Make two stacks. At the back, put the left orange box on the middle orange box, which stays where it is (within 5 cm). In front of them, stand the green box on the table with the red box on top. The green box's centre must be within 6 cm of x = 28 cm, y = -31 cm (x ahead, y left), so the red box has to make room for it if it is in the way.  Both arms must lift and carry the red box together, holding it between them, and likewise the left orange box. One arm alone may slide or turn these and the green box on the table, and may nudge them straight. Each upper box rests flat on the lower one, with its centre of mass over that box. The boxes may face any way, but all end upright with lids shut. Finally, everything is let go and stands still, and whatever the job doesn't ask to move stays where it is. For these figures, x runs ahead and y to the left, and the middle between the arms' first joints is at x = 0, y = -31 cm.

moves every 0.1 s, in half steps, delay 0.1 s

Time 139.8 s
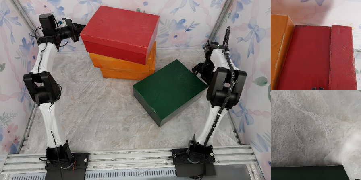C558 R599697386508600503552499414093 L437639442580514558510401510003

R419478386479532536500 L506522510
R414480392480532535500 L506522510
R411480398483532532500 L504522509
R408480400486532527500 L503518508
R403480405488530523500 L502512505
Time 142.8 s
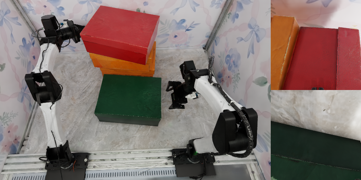C558 R544683352461591512511517402093 L437642443580514558510401512003

R485424578577390495500
R476432580577388495500
R472432585581388495500
R469426585587390493500
R467422585591390493500
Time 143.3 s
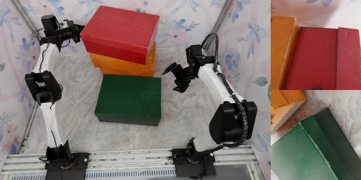C558 R543670371452583528561555443093 L437642443580514558510401512003

R468420583596392493500
R470420584599394493500
R468420578600396493500
R468420576605398493500
R464422569607400497500
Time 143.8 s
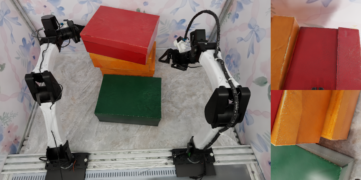C558 R541657392437567538577561520093 L437642443580514558510401512003

R462424564611402499500
R459428558607410502500
R458432550605416502500
R461442532589430503500
R466452518574444505500
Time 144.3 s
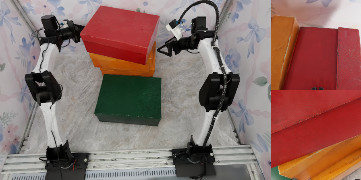C558 R536647410419546537551523583093 L437642443580514558510401512003

R474468493545460505500
R481478484526474507500
R485482481512482508500
R486488479503486508500
R488490480501488507500
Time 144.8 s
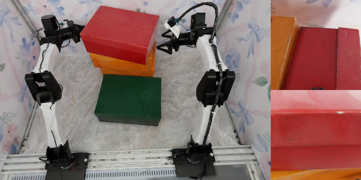C558 R534643413413537533536500593093 L437642443580514558510401512003

R490490481499490506500
R490492481499490506500
R490492481496492507500
R490494481496492507500
R490494481496492507500
